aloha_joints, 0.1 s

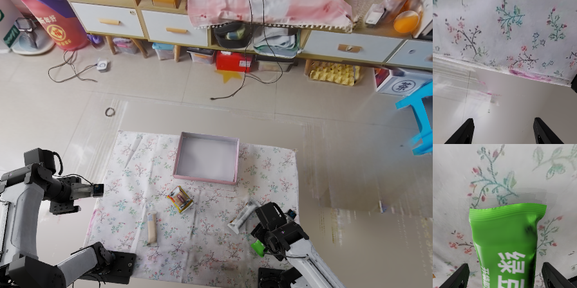R joints 31 64 30 -56 0 68, 124 -235 31, 1 1 -100, -61 -80 -1, 76. L joints 29 76 59 -74 0 105, 180 410 124, -1 0 -100, -97 -24 0, 62. Camera 70 -48 920, 41 3 -91, 10 -99 2
[0.504, 1.323, 1.035, -1.288, -0.004, 1.825, 0.66, 0.543, 1.123, 0.532, -0.971, 0.000, 1.190, 0.81]

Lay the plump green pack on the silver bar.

[0.504, 1.323, 1.035, -1.288, -0.004, 1.825, 0.67, 0.543, 1.153, 0.507, -0.920, 0.001, 1.185, 0.80]
